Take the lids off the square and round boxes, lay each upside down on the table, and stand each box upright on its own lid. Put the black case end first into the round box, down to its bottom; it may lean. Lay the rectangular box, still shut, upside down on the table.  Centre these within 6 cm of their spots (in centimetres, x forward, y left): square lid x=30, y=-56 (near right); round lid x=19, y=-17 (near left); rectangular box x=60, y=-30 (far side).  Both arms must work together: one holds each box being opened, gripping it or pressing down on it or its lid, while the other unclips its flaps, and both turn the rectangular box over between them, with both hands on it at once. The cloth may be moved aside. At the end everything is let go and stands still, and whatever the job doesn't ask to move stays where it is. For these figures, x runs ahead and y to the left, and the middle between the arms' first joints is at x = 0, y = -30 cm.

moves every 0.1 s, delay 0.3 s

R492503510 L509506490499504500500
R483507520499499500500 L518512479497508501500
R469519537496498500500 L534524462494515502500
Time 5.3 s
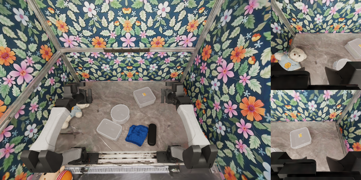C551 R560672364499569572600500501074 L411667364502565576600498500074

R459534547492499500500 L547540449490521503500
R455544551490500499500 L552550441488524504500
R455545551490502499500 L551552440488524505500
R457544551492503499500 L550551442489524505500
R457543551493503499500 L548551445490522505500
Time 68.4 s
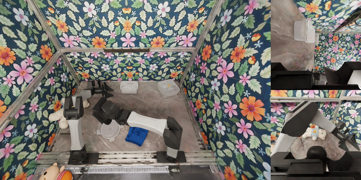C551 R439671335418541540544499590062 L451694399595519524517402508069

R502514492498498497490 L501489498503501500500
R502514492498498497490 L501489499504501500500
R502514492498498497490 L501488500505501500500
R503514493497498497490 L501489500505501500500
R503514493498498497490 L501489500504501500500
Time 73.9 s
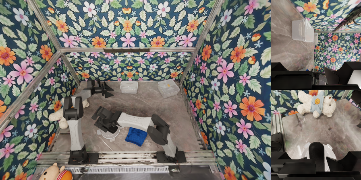C551 R448699328440576527540499592074 L451691398595518524517402506069

R580478551502516501500
R578487547501514500500
R578490546501514501500
R578490545502514501500
R576487546503513502500
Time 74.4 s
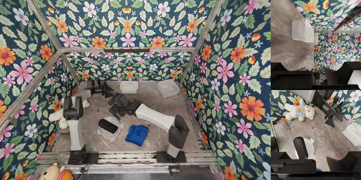C551 R477684349446573542560499580074 L451691398595518524517402506069

R574485546504513502500
R574492548502513501500
R572498550501512501500
R571498552502512501500
R570499554503512501500
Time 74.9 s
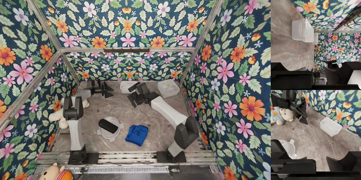C551 R508682371457571555578498563074 L451691398595518524517402506069

R570500554503513501500
R571498556504513502500
R571500556504513502500
R572502555504513501500
R572507552503514501500
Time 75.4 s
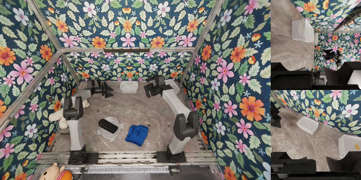C551 R538683393469571564589498545074 L451691398595518524517402506069

R572510551502514501500
R573515550501515501500
R573518550501515501500
R567525545502514501500
R562530541503513501500
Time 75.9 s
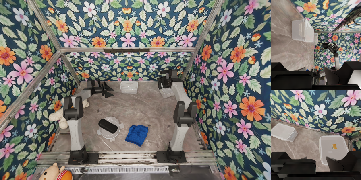C551 R567688416483568571597498525074 L451691398595518524517402506069

R545530525501511502500
R532527513501509502500
R518514504501506501500
R512505501501504501500
R505505497498503501500
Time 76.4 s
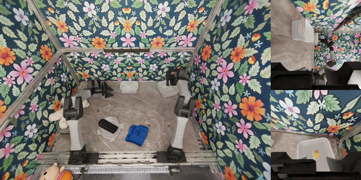C551 R587701431492568573599499512074 L451691398595518524517402506069

R500505498498502501500
R500505498498502501500
R503505498498503501500
R504505498498503501500
R504504498499503501500
R504504498499503501500
R504504498499503501500
R504504498499503501500
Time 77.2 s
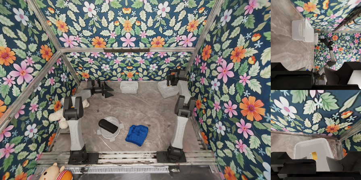C551 R588701432492566574599499511074 L451691398595518524517402506069

R504504498
R504504498
R504504498
R504504498
R504504498
R504504498
R502504498
R501503499
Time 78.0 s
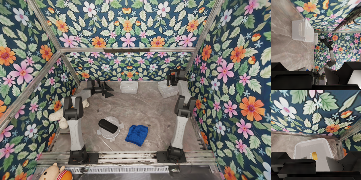C551 R588701432492566575599500510074 L451691398595518524517402506069

R501502499
R502501499
R502501499
R502501499
R502501499
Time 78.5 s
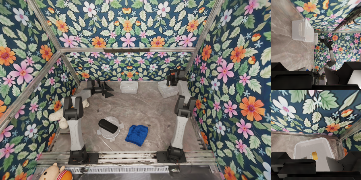C551 R588702431492566574600500510074 L451691398595518524517402506069

R502501499
R502501499
hold
R504509500 L502500499
R507516501 L504500498500501500500
R507522499 L504500498
R506526497 L504502498
R505537490493501501500 L503502498
R504543485489501501500 L503502498
R503552480486502502500 L503502498
R492542478488499502500 L503502498
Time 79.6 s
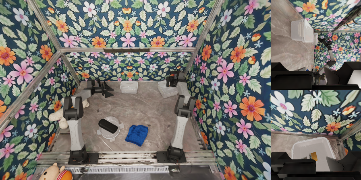C551 R588706432493565575600500510074 L451691398595518524517402505069

R480531476490496503500 L503502498
R471523474491494503500 L503502498
R463522467490493503500 L503502498
R455523464490492503500 L502502498
R456522467491492503500 L501502499
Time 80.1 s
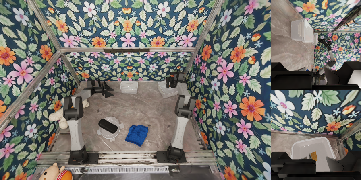C551 R587706430493565576599499510074 L452691398595518524517402505069

R455522467491492503500
R454521465491493503500
R458521467491493503500
R456521466491494503500
R456520466492494503500
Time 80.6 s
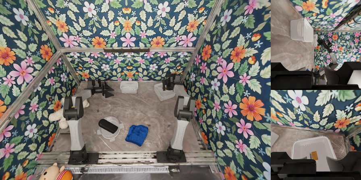C551 R575706421488567573598499517074 L452691398596518523517402505069

R460520466491495502500
R458519466491495502500
R457519465491495502500
R461519467491496502500
R459518467491495502500
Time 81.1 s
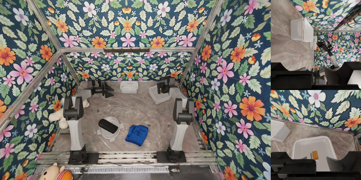C551 R561706412483568571597499524074 L452691398596518523517402505069

R458518466491495502500
R462518467492496502500
R459517467492496502500
R458517466491496502500
R462517468491496502500
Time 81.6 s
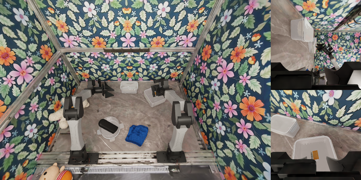C551 R547706404479569569596499530074 L452691398596518523517402506069

R460517467491495501500
R460517465490495501500
R463517466490496501500
R460516466490495501500
R459515466490496501500
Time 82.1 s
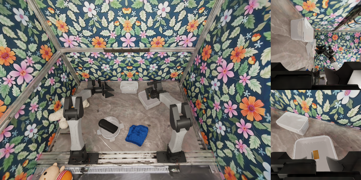C551 R534706397476570567594499534074 L452691398596518523517402506069

R463514468491496501500
R461518470490496500500
R459521472489496500500
R461522475489496500500
R457522476490495500500
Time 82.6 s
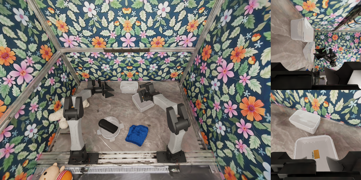C551 R519706391474572564592499539074 L452691398596518523517402506069

R456522476490495500500
R460522476490496499500
R457523477489495499500
R456523479489495499500
R460523481490496499500
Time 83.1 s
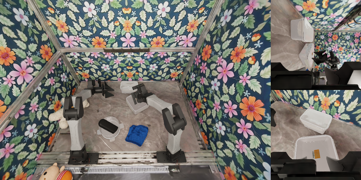C551 R504706386471574561590499544074 L452691398596518523517402506069

R458523482490496499500 L502498505502500500500
R456524483489496498500 L505496511503500500500
R459524485490496498500 L506496513504500500500
R463524487491496498500 L510506518504500500500
R468525488491496498500 L513520521
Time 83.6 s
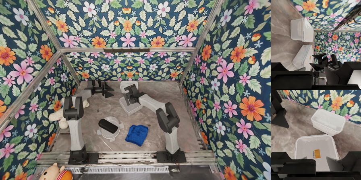C551 R489706384471577557588499547074 L452691398596518523517402505069

R478525489491497498500 L513536517497499500500
R486525488491497498500 L511545512495499500500
R492525486491497498500 L507544507494498500500
R494525486492498499500 L503539504495498500500
R494525486492497499500 L501530501495498500500
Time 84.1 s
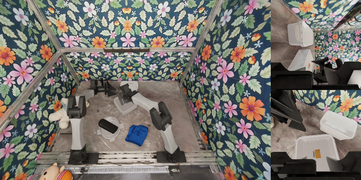C551 R479706384470578555587499549074 L457697404596516522517401499069

R498531484490498497500 L500523500495499500500
R500536483489498496500 L500518500496499500500
R502539482489498495500 L500515500497499501500
R504542480488498495500 L500513501
R505544480488499494500 L499512501
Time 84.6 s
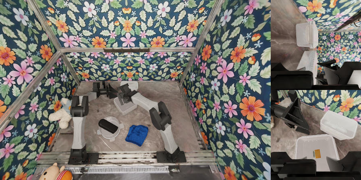C551 R479706384470578555587499549074 L458705405596516523517401501069

R507547479487499494500 L499512502
R508549478486499493500 L499512502499499500500
R508549478486499493500 L499511502
R508548478487499493500 L499511502
R508548478487499493500 L498513500497498500500
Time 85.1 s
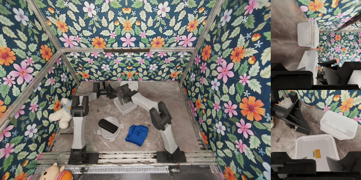C551 R479706384470578555587499549074 L458706405596517523517401502069

R508548478487499493500 L496515499495498501500
R508548478487499493500 L496516498494498501500
R508548478487499493500 L496515499495498501500
R508548478487499493500 L497514500497498500500
R508548478487499493500 L497514500497498500500
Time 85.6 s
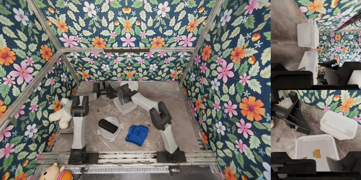C551 R479706384470578555587499549074 L458706405596517523517401503069

R508548478487499493500 L497514500496498501500
R508549478487499493500 L496514500495498501500
R508549478486499493500 L497513500496499501500
R508548478487499493500 L497512501
R508548478487499493500 L497511501
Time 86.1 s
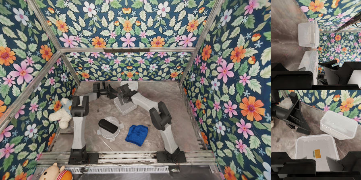C551 R479706384470578555587499549074 L458707404596517523517401503069

R508548478487499493500 L497511502
R508548478487499493500 L497510502
R508548478487499493500 L497510502
R508548478486499493500 L497510502
R508548478486499493500 L497510502
R508548478487499493500 L497510502
R507548479487499493500 L497509502
R508548478487499493500 L498505502
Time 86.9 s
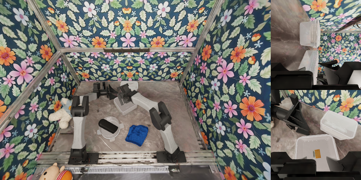C551 R479706384470578555587499549074 L458708404596517523517402505069

R508548478487499493500 L498501502
R508548478487499493500 L499499502
R508548478487499493500 L499499501
R508548478486499493500 L499498501
R508548478487499493500 L499498501
